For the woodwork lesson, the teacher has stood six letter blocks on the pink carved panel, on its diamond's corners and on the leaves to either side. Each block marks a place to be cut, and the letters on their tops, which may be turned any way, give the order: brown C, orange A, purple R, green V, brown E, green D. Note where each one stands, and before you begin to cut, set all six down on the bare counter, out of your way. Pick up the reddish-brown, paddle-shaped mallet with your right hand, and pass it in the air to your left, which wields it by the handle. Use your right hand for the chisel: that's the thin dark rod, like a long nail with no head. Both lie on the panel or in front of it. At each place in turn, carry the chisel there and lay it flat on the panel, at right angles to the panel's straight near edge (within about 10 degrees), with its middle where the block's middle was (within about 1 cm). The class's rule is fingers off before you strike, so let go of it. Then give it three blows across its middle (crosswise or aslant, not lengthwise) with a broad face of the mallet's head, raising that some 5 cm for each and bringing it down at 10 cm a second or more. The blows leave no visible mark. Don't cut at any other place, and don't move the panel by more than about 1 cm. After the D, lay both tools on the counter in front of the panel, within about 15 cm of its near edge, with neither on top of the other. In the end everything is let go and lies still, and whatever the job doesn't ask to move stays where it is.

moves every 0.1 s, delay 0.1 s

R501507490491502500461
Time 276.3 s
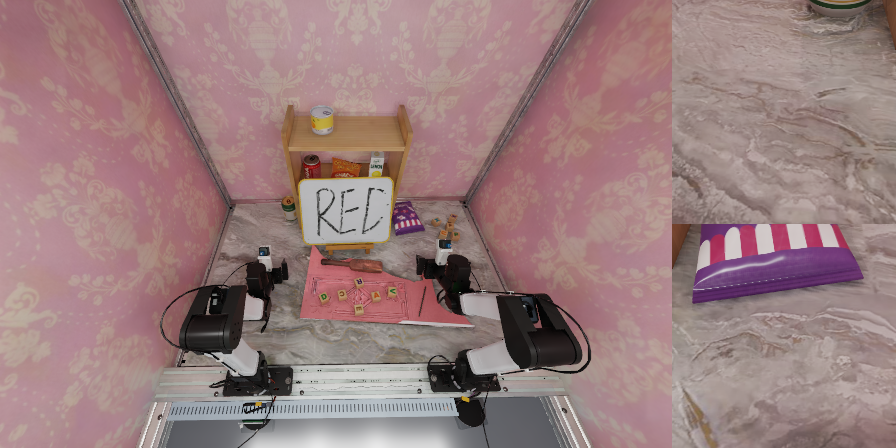C552 R589700373492546588600507506092 L442704372497542591600503503092

R503515480483504500461
R498507464472508499481
R491495453465511498500
R478485443458513498500
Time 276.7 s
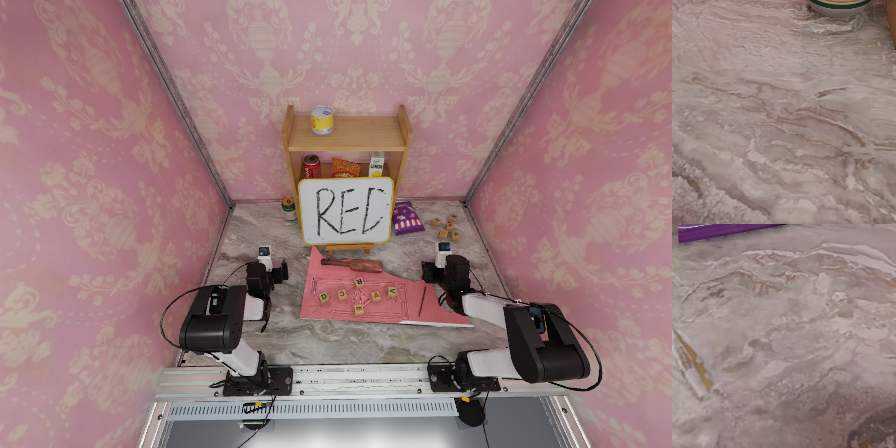C552 R587701367494562578600508501054 L442704372497542591600503503092

R473489431450515498500
R468499423444516498500
R466501418441516497500
R464501424443515496500
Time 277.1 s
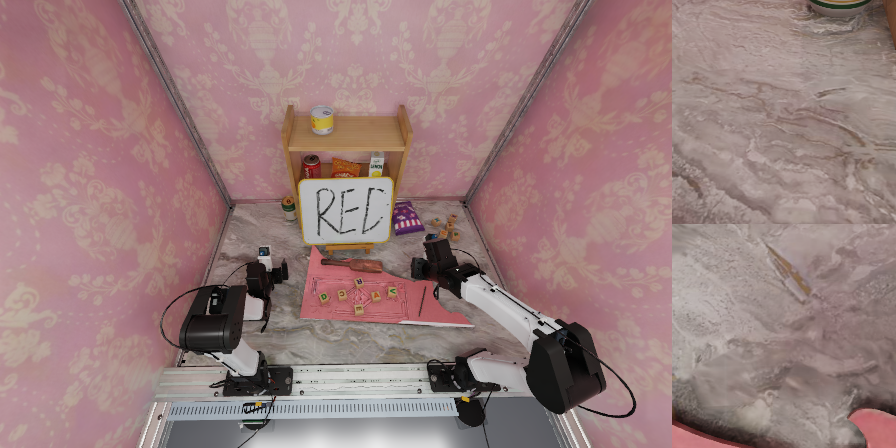C552 R573692356495585553599509494054 L442704372497542591600503503092

R464497430446514496500
R468501443457511497500
R471503455468508498500
R485504468481505498500
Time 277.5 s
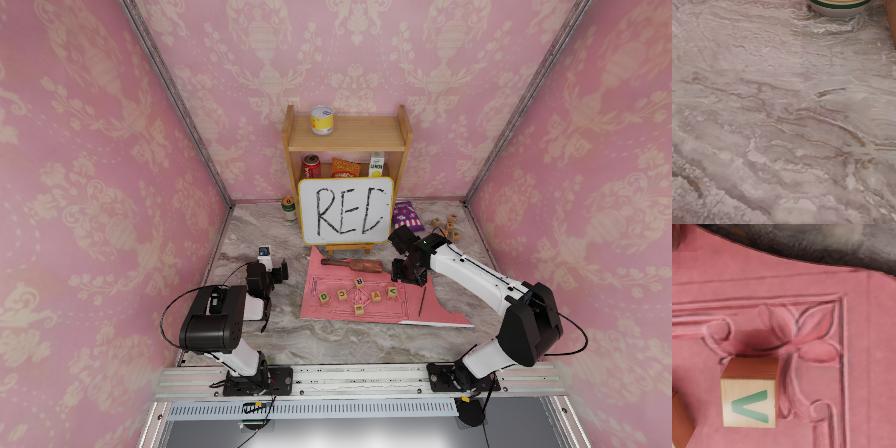C552 R557692343498599512599503484054 L442704372497542591600503503092

R494501481490502498500
R501498490495502498500
R502497493496501498500
R502497494497501498500
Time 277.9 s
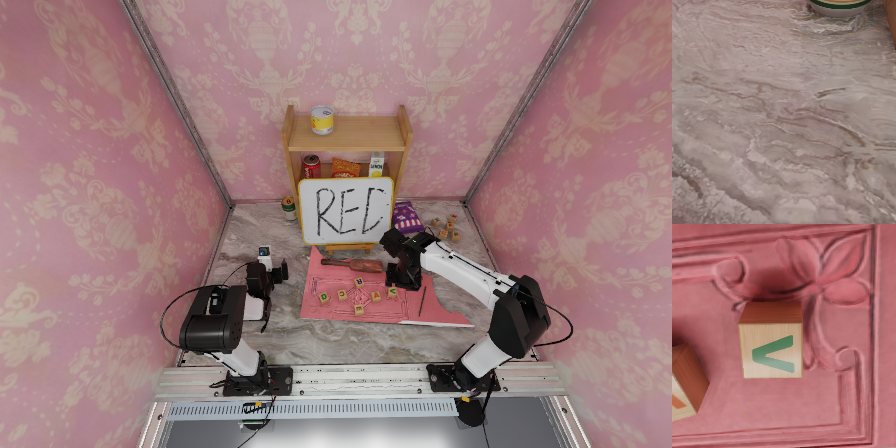C552 R554693338499600502598502482054 L442704372497542591600503503092

R502497494497500498500
R502497494497500498500
R502497494497500498500
R502498495497500498500
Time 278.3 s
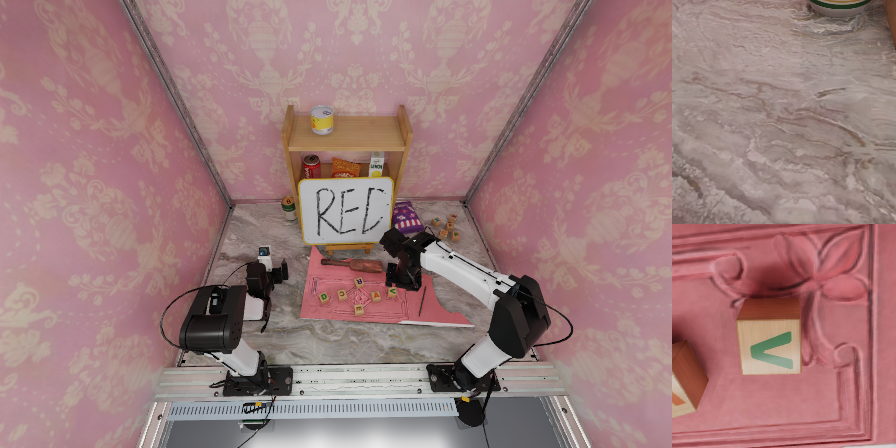C552 R554693338499600502598501482054 L442704372497542591600503503092

R502499496
R501500497
hold
hold
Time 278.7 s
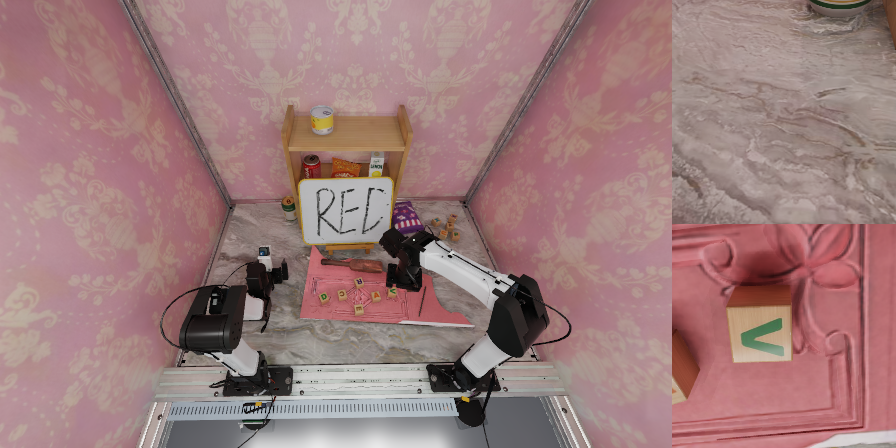C552 R554692337501600499598499482054 L442704372497542591600503503092

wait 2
R497506507502499502500
R494511512504498503500
R491526519505497503500
R491540523505496503500
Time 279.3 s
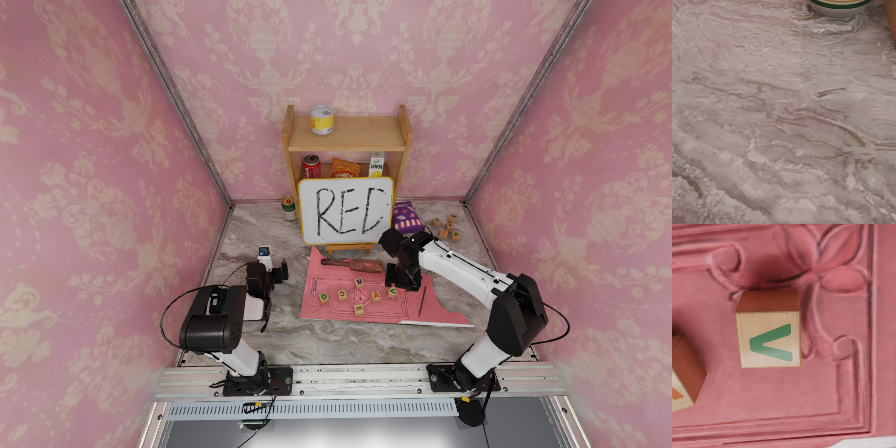C552 R552694339499600501598501482054 L442704372497542591600503503092

R495552520503496501500
R497554518502496501500
R501545514502498501500
R503537510502499501500
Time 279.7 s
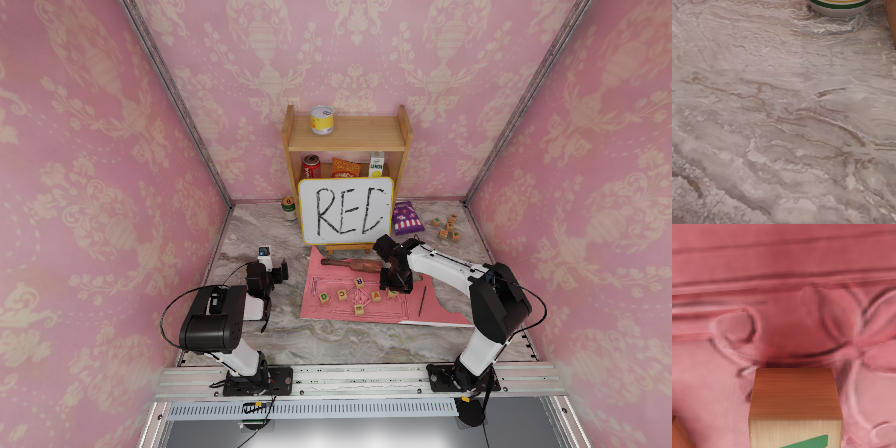C552 R551710342500600499599500484054 L442704372497542591600503503092

R504524505501499501500
R504515501500499500500
R504508501
R504506500
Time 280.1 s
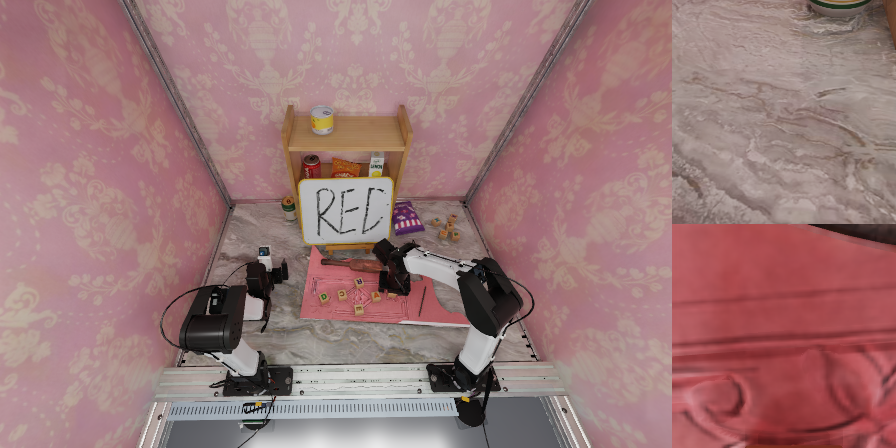C552 R551715343500600499599500484054 L442704372497542591600503503092

R505506499
R505506499
R505506499
R504505499
R502503500
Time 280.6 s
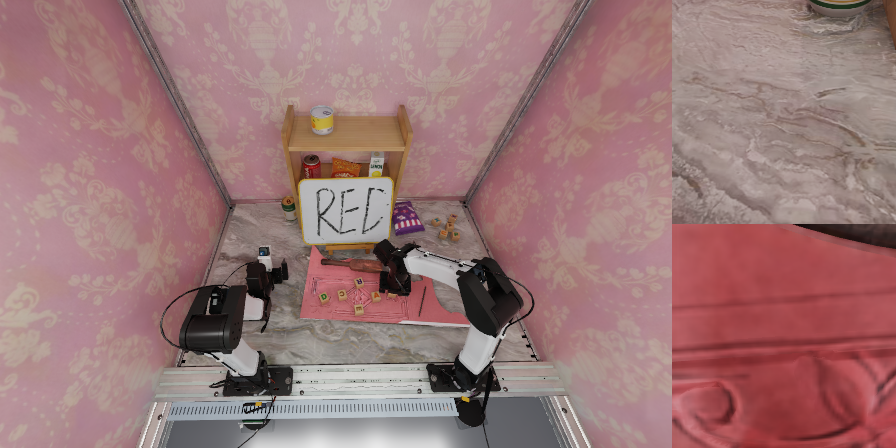C552 R552716342500600499599500485054 L442704372497542591600503503092

hold
hold
hold
hold
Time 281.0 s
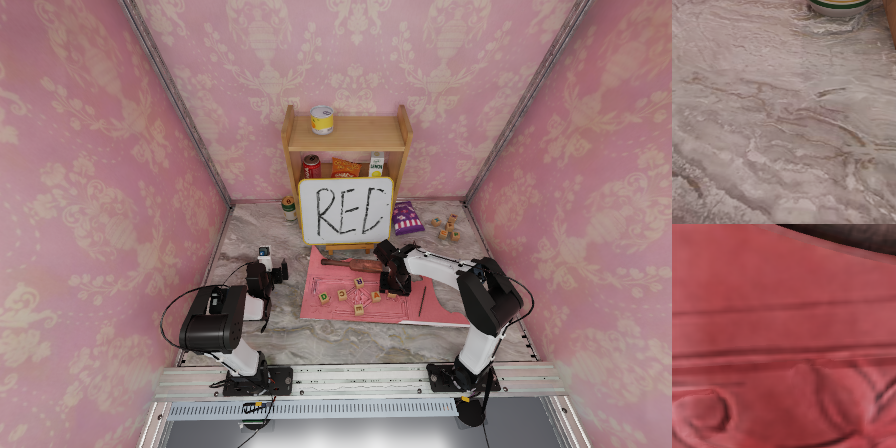C552 R552716343500600499599500485054 L442704372497542591600503503092

R501500500500500500460 L500514485488495499462
R501500500500500500460 L500529469476490497462
R502499498499500499478 L513524447463484496480
R503499496498500499484 L525516431455480496500
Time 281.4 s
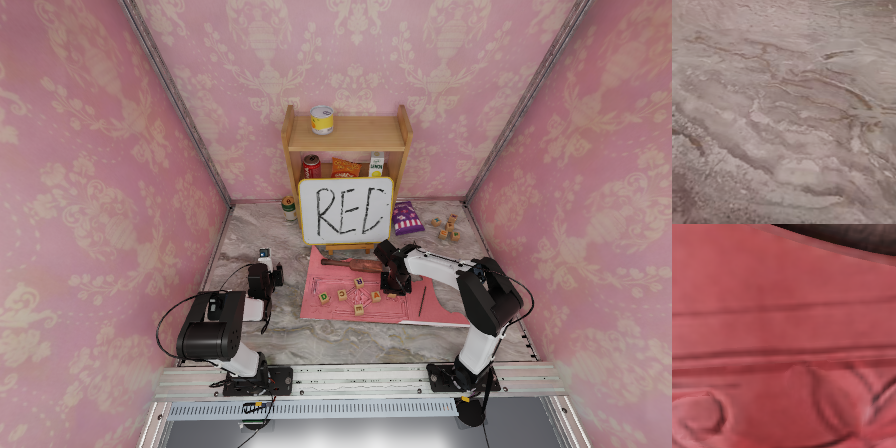C552 R553716343500600499599500485028 L443709366493556582600501508054

R505488494497499498484 L539502428452478494500
R507477492496498497484 L543497424449476494500
R510463501497494498490 L551499419444475493500
R511451515500491500490 L557495416443475492500
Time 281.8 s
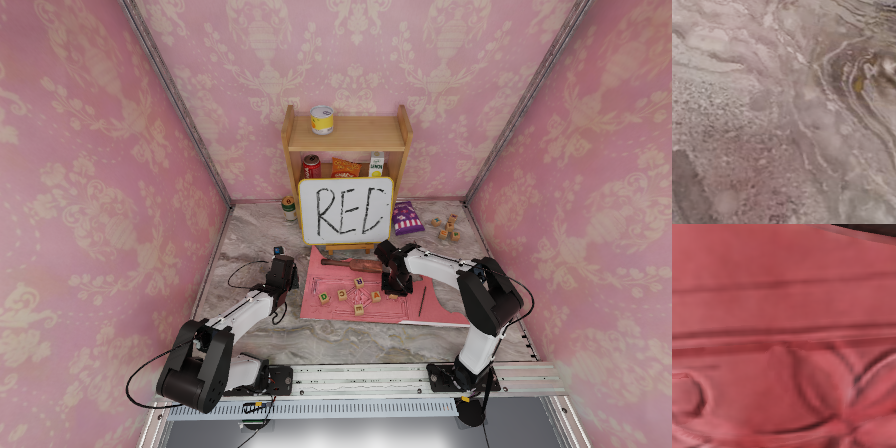C552 R554714341503600495599496487028 L463703354494582558598494518054

R519457539503488502490 L559495419443476493500
R528470554504485503490 L557496423445478493500
R533492560504486502490 L543504436456482496500
R533513559502487500490 L536506449466487498500
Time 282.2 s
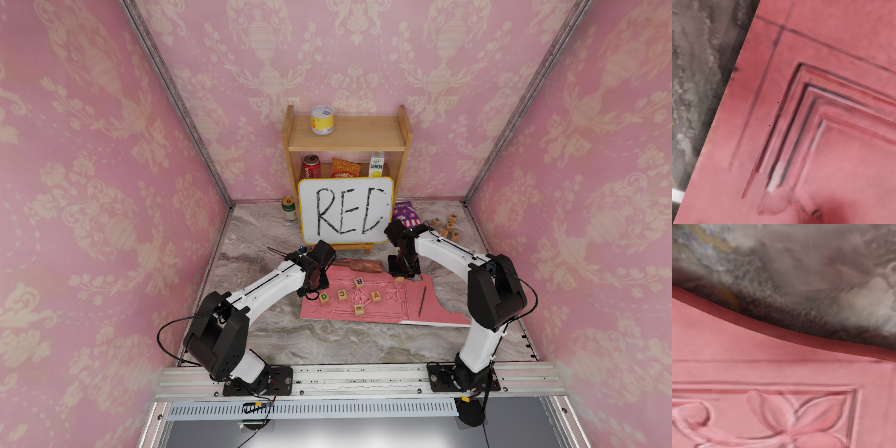C552 R562704359499600501600501494028 L487700340501599515594494534054

R523529543501490500490 L520505465479493500500
R514536535503493501490 L508502479489496502500
R505528522503496501490 L499499488494498503500
R500521513503497501490 L497498492496499503500
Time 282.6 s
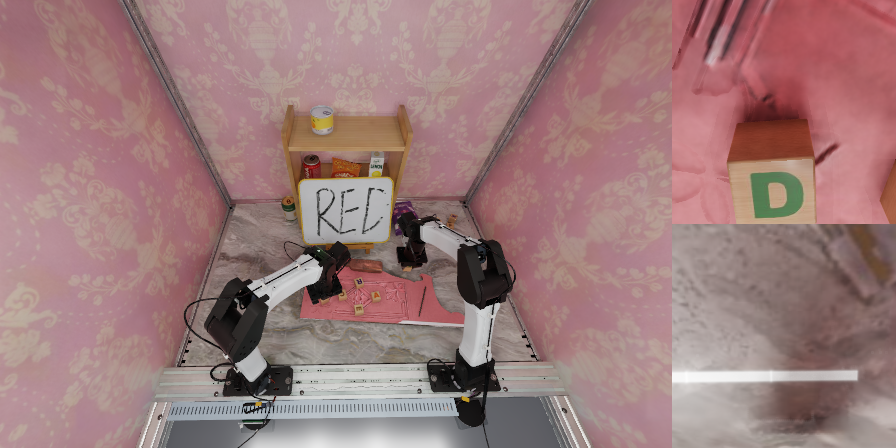C552 R571716369500600498600500499028 L493702334502600501592497539054

R499511506502498500490 L497498492496499503500
R498505502501499500490 L497498493496499503500
R498501502 L496498493496500503500
L496498493497500503500
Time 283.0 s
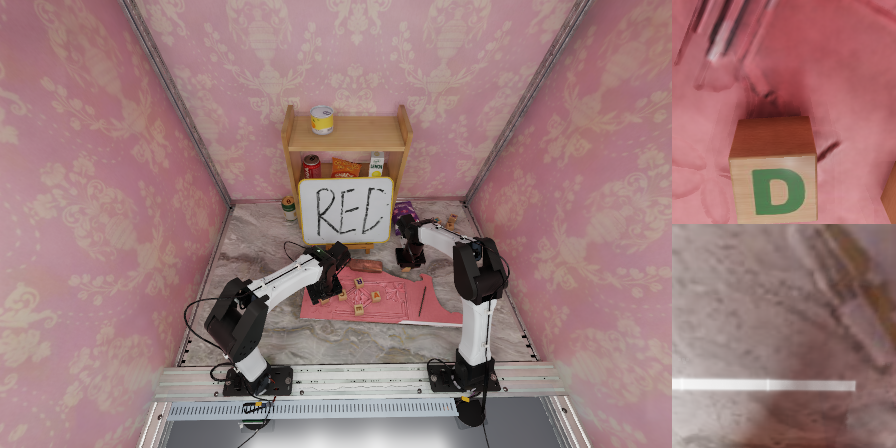C552 R570719370500600499600500501028 L493702333502600501592498540054

L497499493497500503500
L497499495498500502500
L498499497
hold
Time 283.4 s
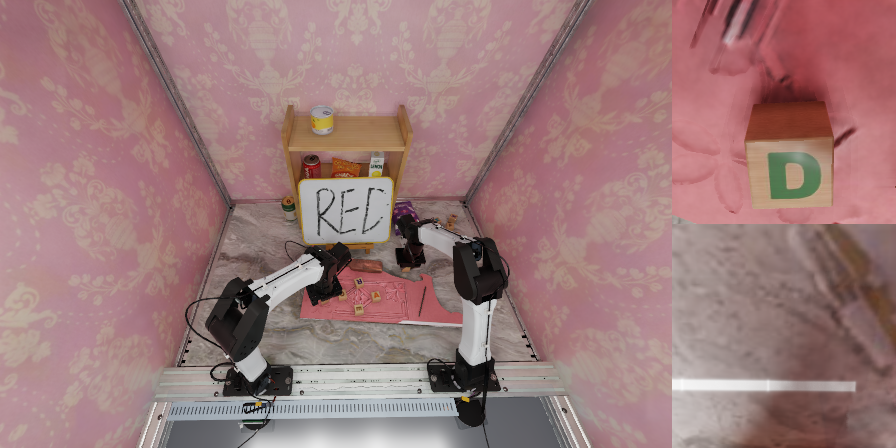C552 R570719370500600499600500501028 L493702332500600498592501540054

hold
hold
hold
R500499499499500500526 L502504508502499499500
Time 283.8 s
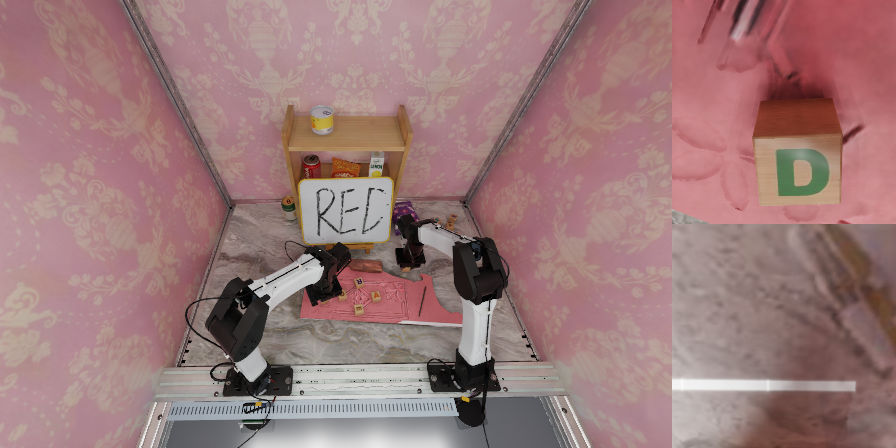C552 R570719370500600499600500501028 L493702331500600498592501540054

R501499497498500500526 L504508515503498498500
R502490494497500499519 L504521521503496497500
R502480491496500499500 L503532526504496497500
R501465493497500499500 L500536520503496498500
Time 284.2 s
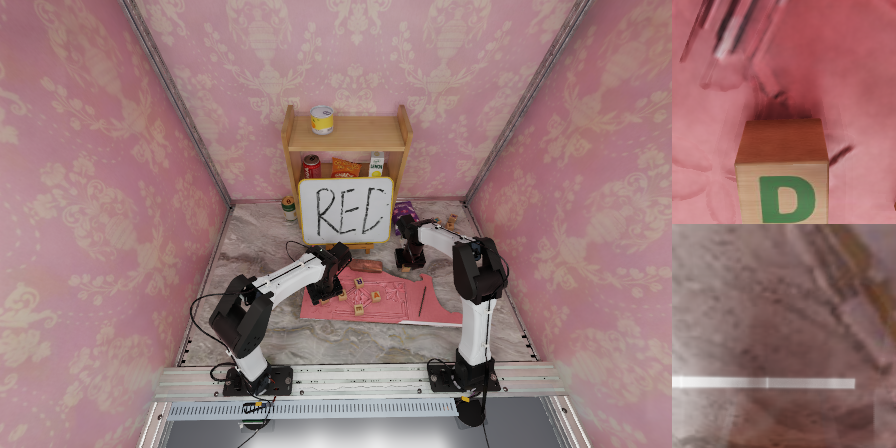C552 R571719369501600497600499501053 L494706335501600499591500542054

R501451497 L496538510501498500500
R499451503502500501500 L495527503
R499456505505500501500 L495516501500500500500
R500468501504500501500 L496508502
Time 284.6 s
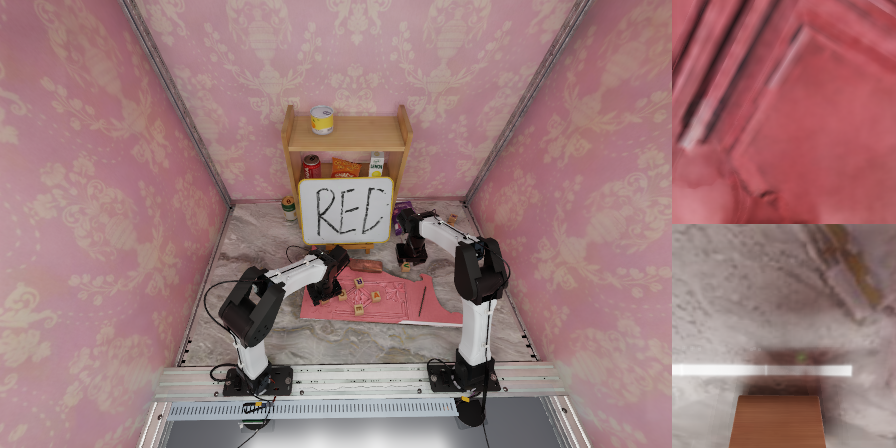C552 R570711370501600496600499501053 L493714336500600498590501543054

R500477499 L497506502
R500482499 L497506500
R500482500 L497506500
R500482501503500501500 L496506500
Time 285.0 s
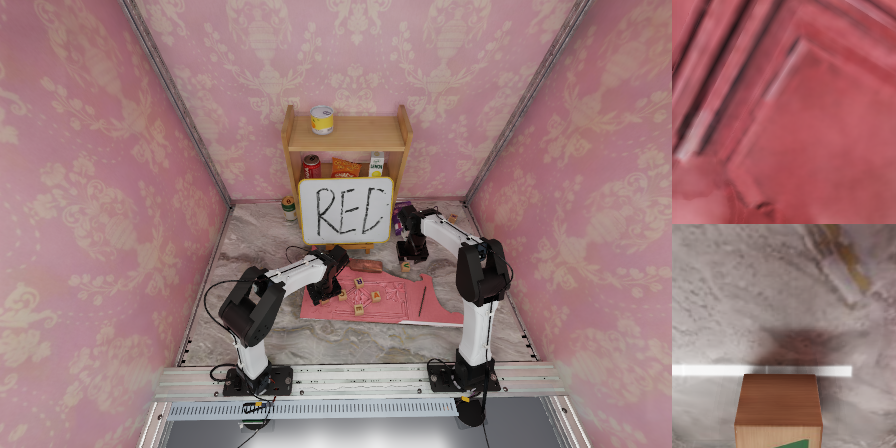C552 R570708370501600496600499501053 L493714337500600499590500544054

R500483501503500501500 L496506499
R500484502503500501500 L497505499
R499488501 L498503499
R500494500
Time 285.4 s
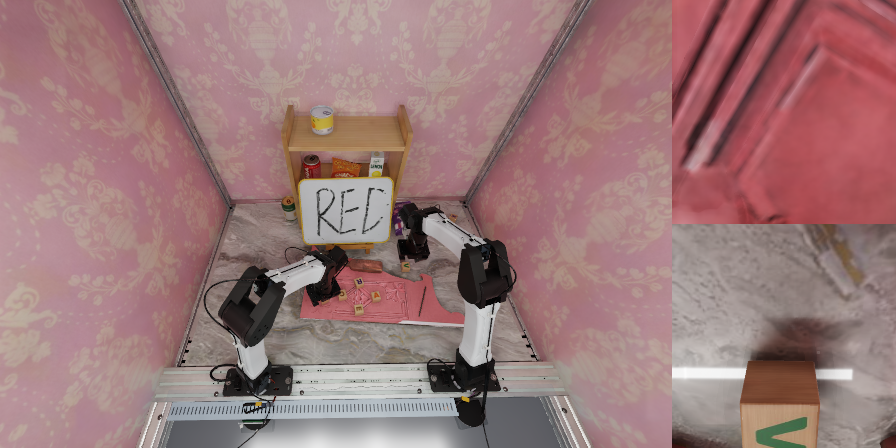C552 R570704370500600499600500501053 L492716337500600498590500544054

hold
R500502499
R500502500
R500502500
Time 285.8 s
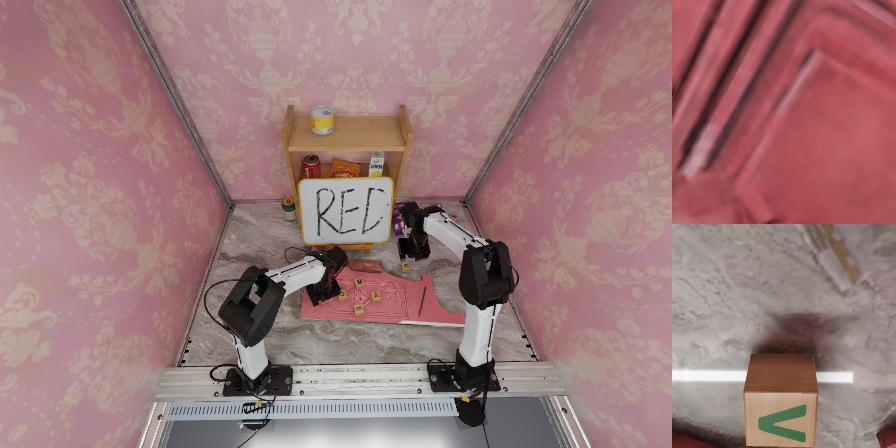C552 R570703370500600499600500501053 L492716337500600499590500544054

R500502500
R499502500
R499502500
R500502500
R500502500
R500502500
R493501494 L500500500500500501460
R487500488501501500500 L500500500499500501460
R472498470500500500500 L498500498499500501477
R459494454501499500500 L497499496498500502484
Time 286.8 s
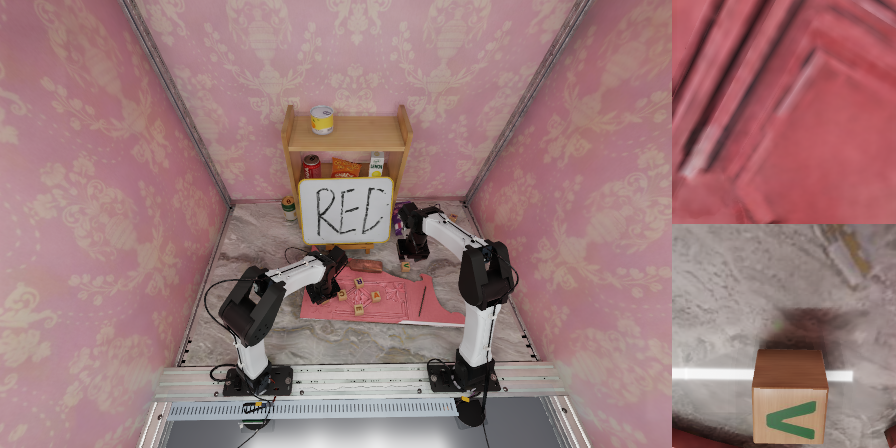C552 R568704368500600498600500502053 L492716337500600499590500544028

R450489445502497500500 L494488494497500503484
R447487442503497501500 L492477493496501503484
R449491444502498501500 L488463502497500502490
R452496446502498501500 L487451515500499500490
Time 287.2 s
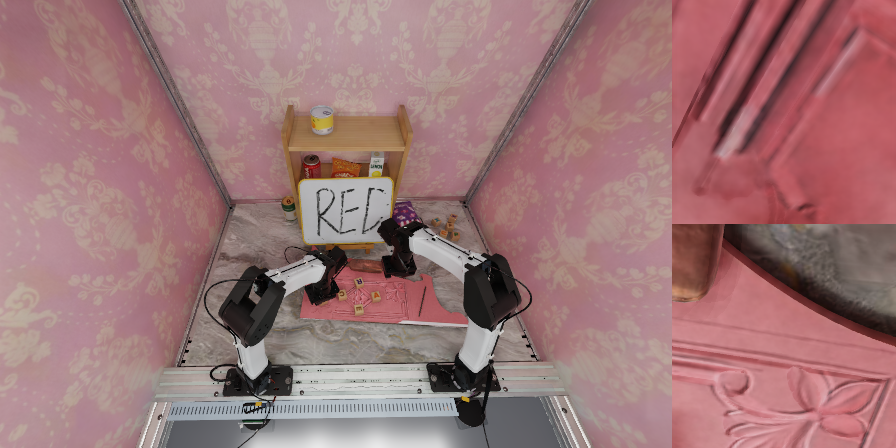C552 R550700347500600499599500513053 L490713335497600494590506543028

R462502456501498500500 L475457534503495498490
R472507465501498500500 L463468545504492497490
R487506482 L451482550503489499490
R496503493501503500500 L447491553501488500490
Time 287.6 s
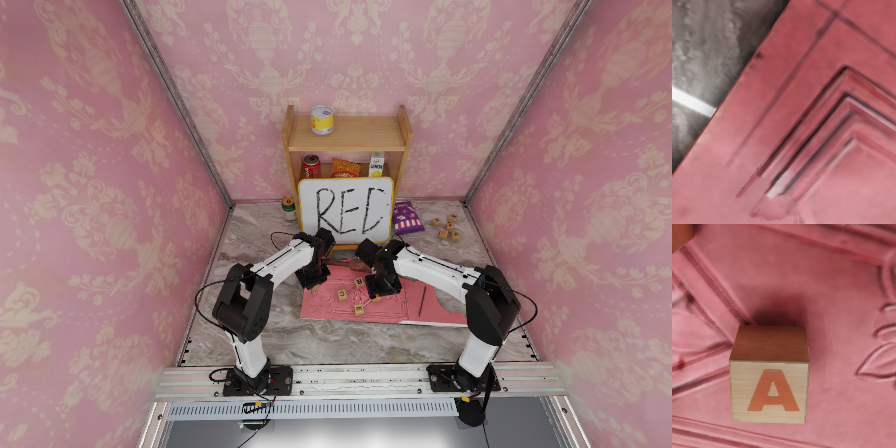C552 R539701334501600498598499520053 L481704347500600497585502552028

R500500500502504501500 L448498555500488500490
R501499501502503501500 L448500556500488500490
R501499501502503501500 L452504555502489500490
L457508555504490500490
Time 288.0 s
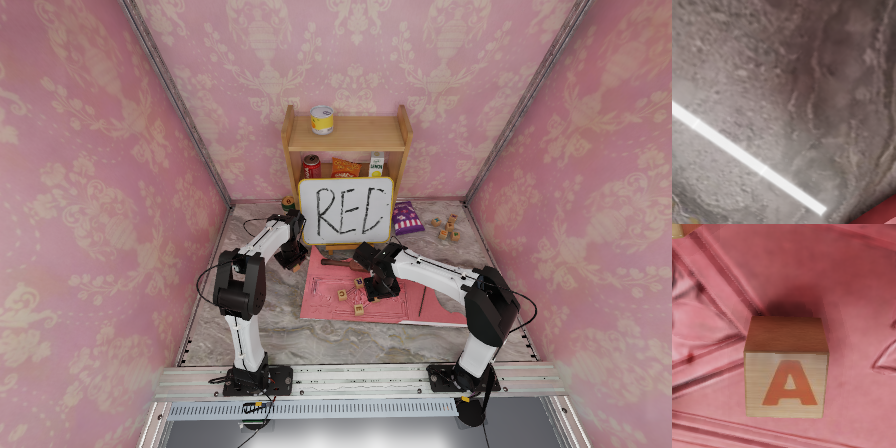C552 R538702333501600498598500519053 L462705366501600497575501567028

L469521542504493500490
L478532532503496500490
L489530518502498500490
L496523513502500500490
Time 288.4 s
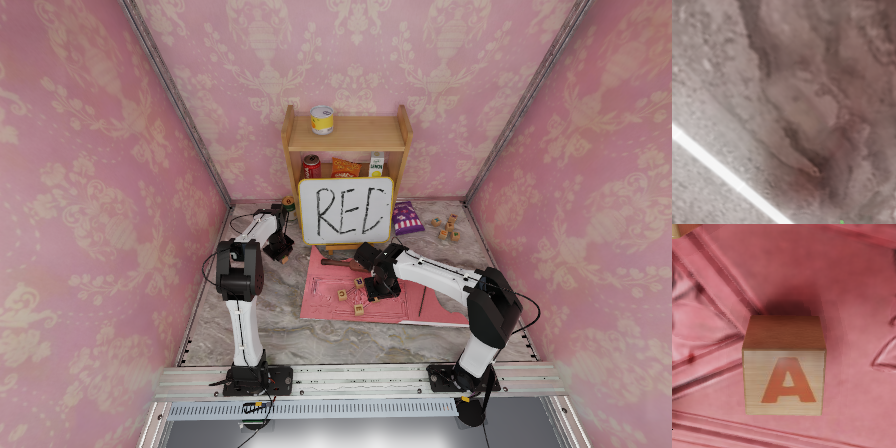C552 R538702333500600499599500517053 L449716377501600496567502574028

L499510509
L500504505502501500490
L501502503
L501501503
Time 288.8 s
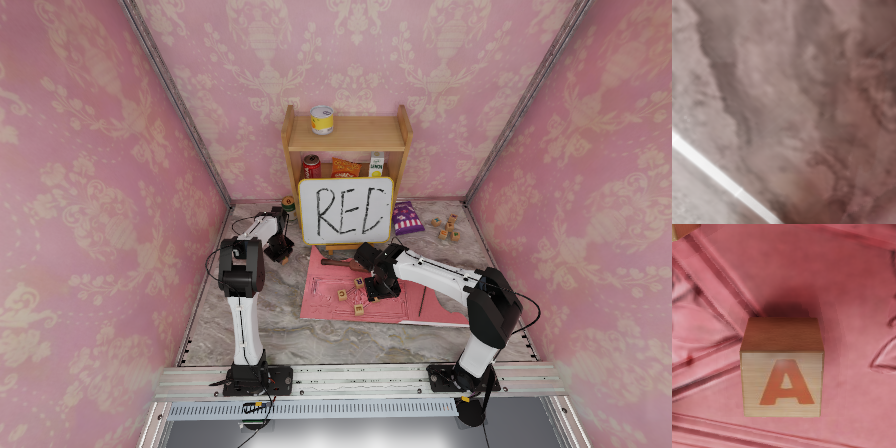C552 R538702333500600500599500517053 L449718378501600497567501574028

L501501503
L501501503
L501500502
L501500502
hold
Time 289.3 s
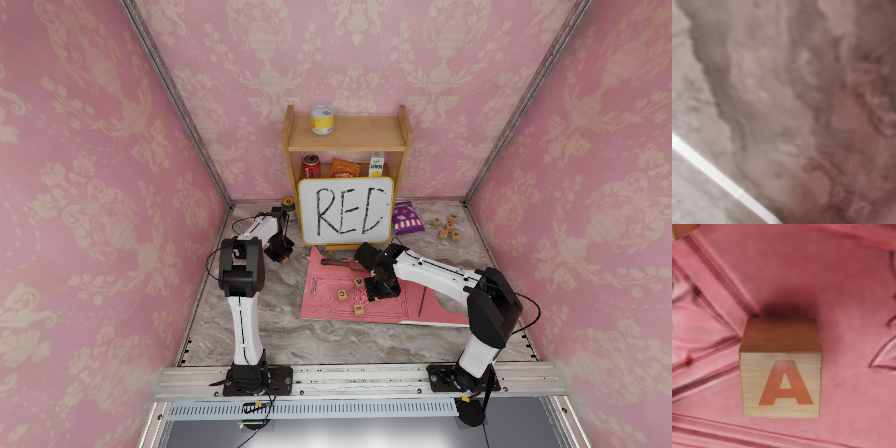C552 R538702333500600500599500517053 L449719379501600498568501574028

hold
hold
hold
R497505506501499501500 L500499499499500500526
R494510512502499502500 L499499497498500501526
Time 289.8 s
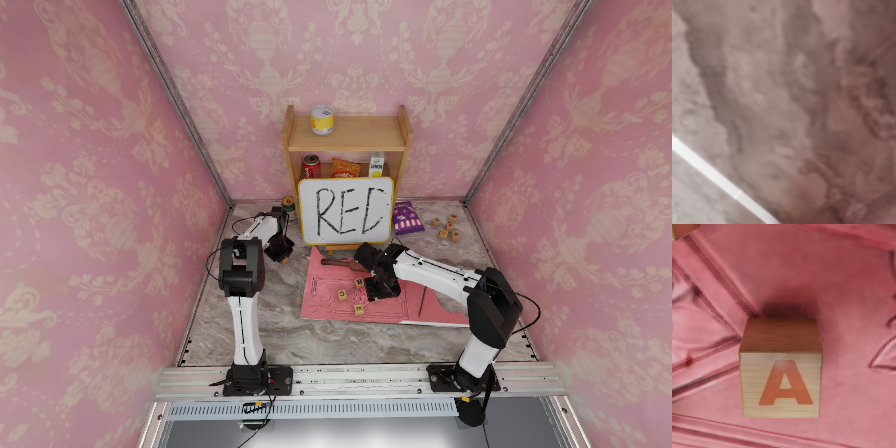C552 R538702333500600500599500517053 L449719379501600498568501574034

R493523517502499502500 L499489494497500501519
R494537520 L499480491496499501500
R497545515 L499464493497499501500
R500546509497499498500 L499452495
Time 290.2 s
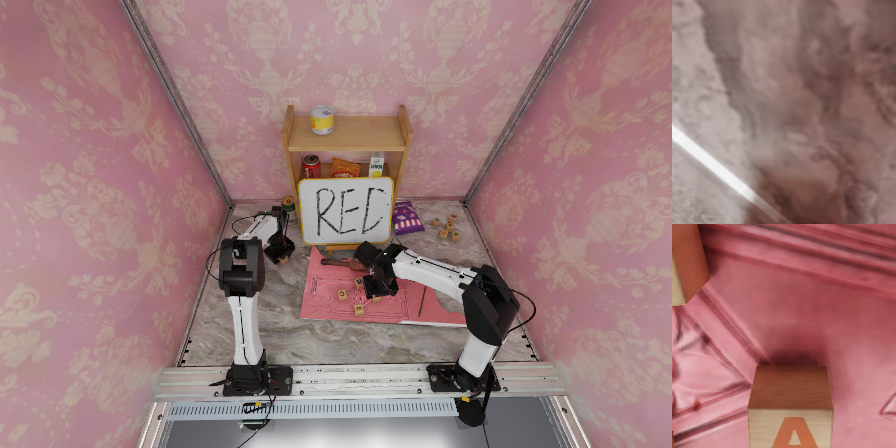C552 R537706337498600502599502516053 L449717378501600495568503574053

R500531504498499498500 L499453500501499500500
R500520502498499498500 L500458503504499500500
R500512501 L499469500503499500500
R501511500 L500476498
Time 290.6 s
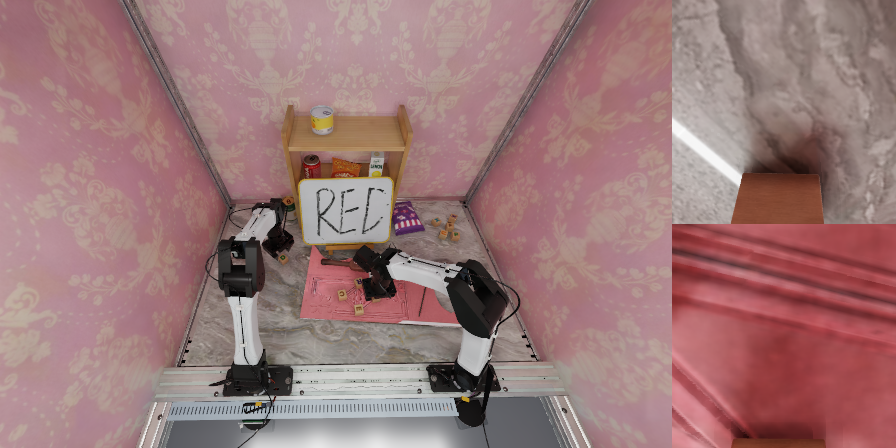C552 R537714338499600501599501516053 L449709380501600496568503574053

R501511499498499498500 L499479498
R501511499498499498500 L500480499503499500500
R501511499498499498500 L500480500503499500500
R501511499498499498500 L500480500504500500500
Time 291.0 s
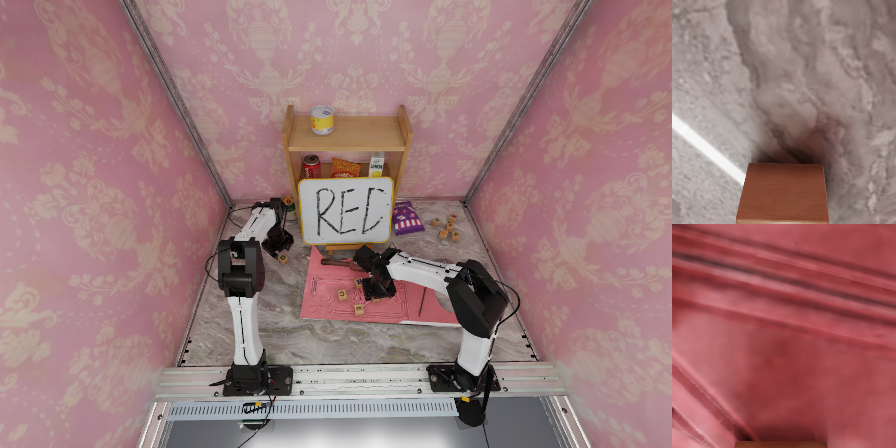C552 R537714338499600501599501516053 L449708379501600495568503574053

R501509499498499498500 L499482501504499500500
R501506499 L500487501
R501502500 L500495500
L500502499
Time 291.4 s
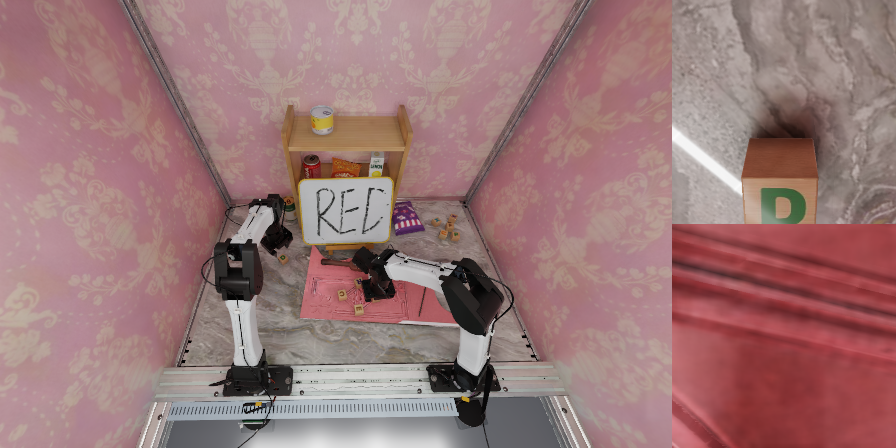C552 R538716338501600500599499517053 L449703379501600499568500574053

L499504499
L499504499
L500504499
L500504499
L500504499
L500504499
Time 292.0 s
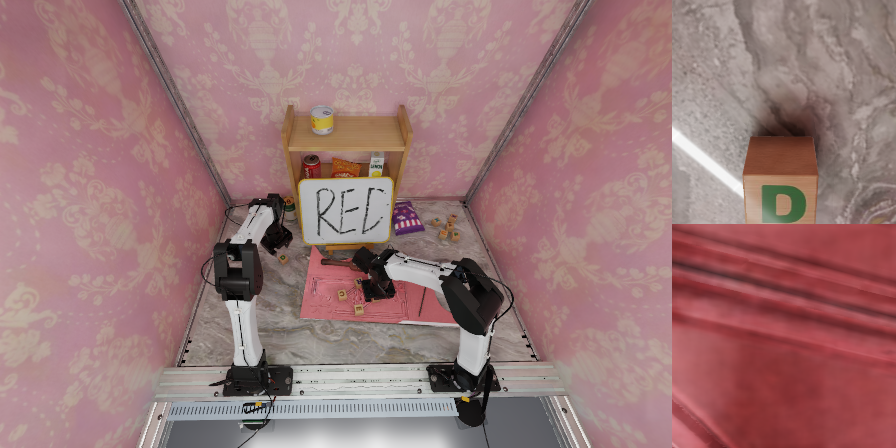C552 R538716338501600500599499517053 L449703379501600499567500574053

L500504499
L500504500
L500503500
L500503500
L500503500
R500500499500500500460 L507502497500503500500
R500500499500500500460 L515500493501505500500
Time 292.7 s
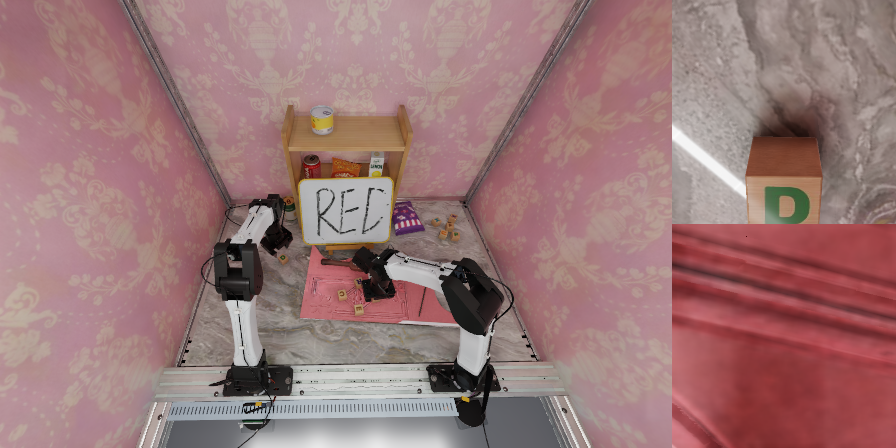C552 R538716338501600500599499517034 L449703379501600498567501574053

R501499498499500500478 L534497479501510500500
R503499496498500499484 L551491468502515500500
R505488495497500498484 L563483460504519499500
R508477493496500497484 L566479458505519498500
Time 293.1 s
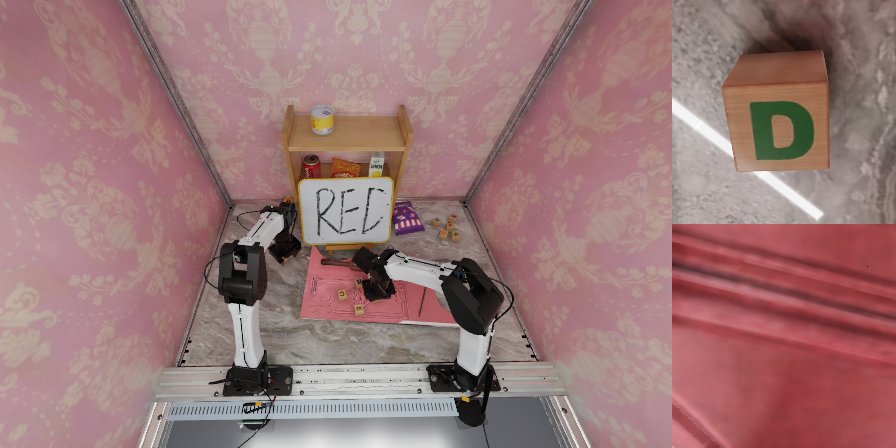C552 R538716338501600499599499517028 L463706368499600494577504563053

R513462501497504498490 L564481457504518498500
R514450512500508501490 L563485456503517498500
R527456529503519503490 L563488455502517498500
R540466540504529503490 L563489453502517498500
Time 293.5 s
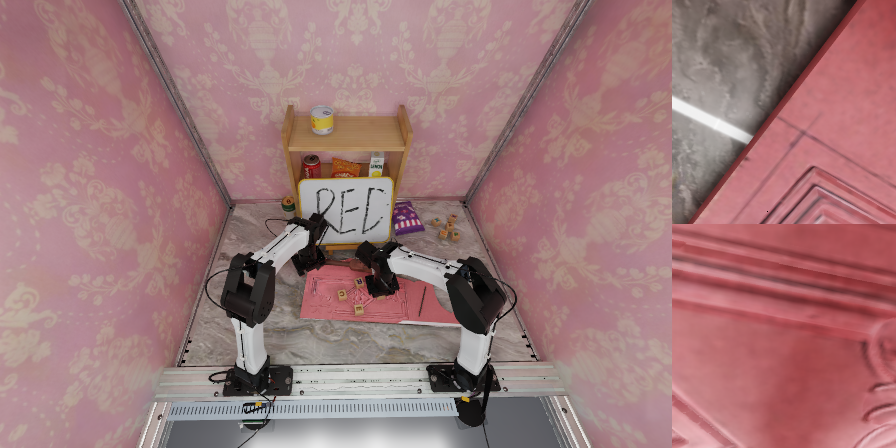C552 R543708342503600497599497510028 L485702353498600496590503544053

R553480545503536502490 L562490455502517498500
R557488547501539501490 L560492457502516497500
R556492549502540501490 L546496467502511498500
R555497551501540501490 L533499477501508498500
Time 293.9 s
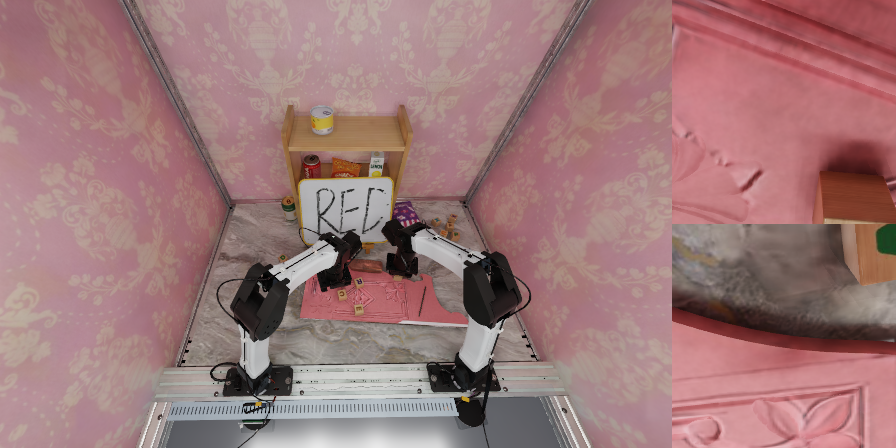C552 R560704356501600499597499475028 L502701339498600497597503526053

R551506549501536501490 L518499489501503498500
R547511548502533502490 L508498498
R534523538503523502490 L504498501
R522532531504516502490 L503498501
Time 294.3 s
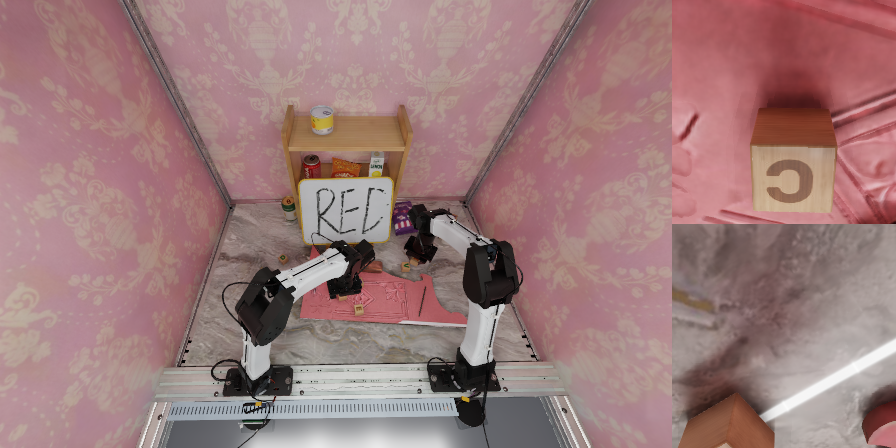C552 R581709373501600499578499438028 L508701335498600498598502521053

R510531519503509501490 L503498501
R502527511501505501490 L503498501
R498516504 L503498501
R498508502 L502498501
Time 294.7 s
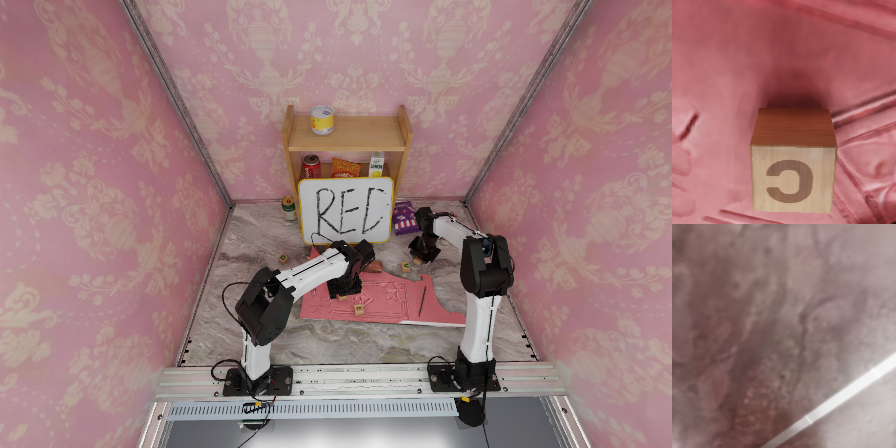C552 R585719377501600499574498433028 L508701335498600498598502521053

R497502501 L502498501
R497501501 L502498500
R496500501 L502499500
R496499501
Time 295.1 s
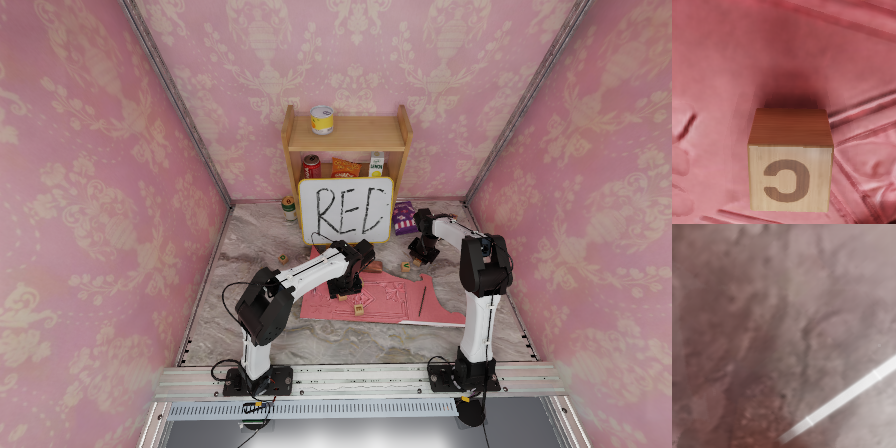C552 R585720377501600499574499433028 L509701335499600498598502521053

R497499501
R497499501
R497499501
R497499501
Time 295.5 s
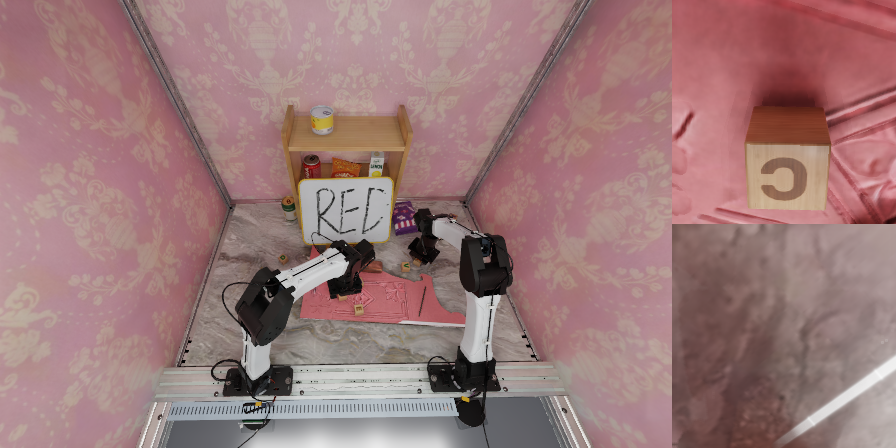C552 R585720377501600499573499432028 L509701335499600498598501521053

R498499501
R499499501
hold
hold
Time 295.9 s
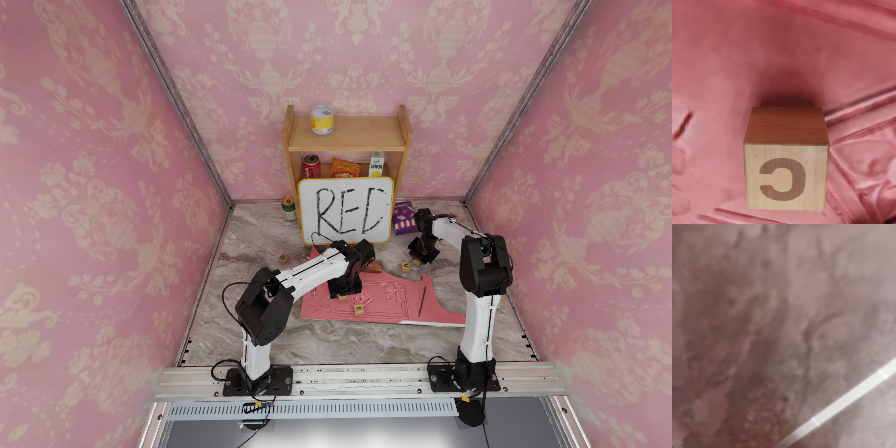C552 R584720377500600500573500431028 L509701335499600498598501521053

hold
hold
R500499498498499500526 L502505506501501499500
R500498496497499500526 L504509511502502498500
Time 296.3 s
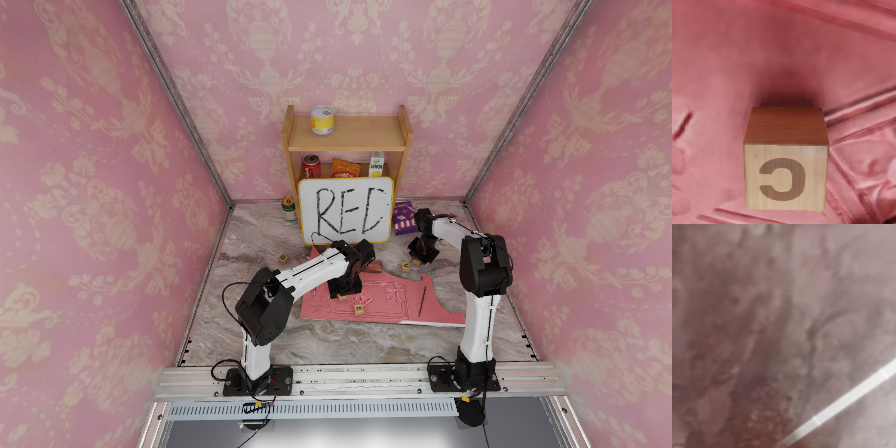C552 R584720377500600500573500431034 L509701335500600498598501521053

R501489493496499500519 L504523515502503498500
R501480491495500499500 L502537518501503498500
R501465495497500499500 L497543512499502501500
R500452499 L493544504498502502500
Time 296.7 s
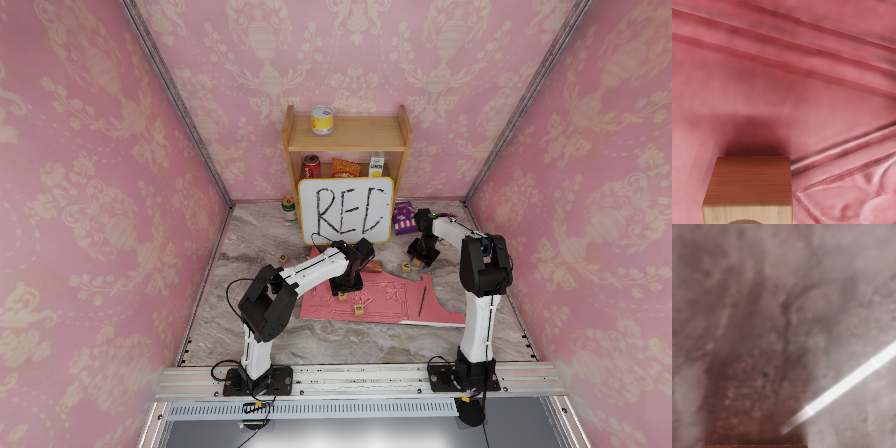C552 R584717375500600495573496431053 L510708340502600501598498521053

R500453504502499500500 L493530498498502502500
R500458506505499500500 L493518496498502502500
R500471503504499500500 L495510498
R500482500 L495509497498502502500
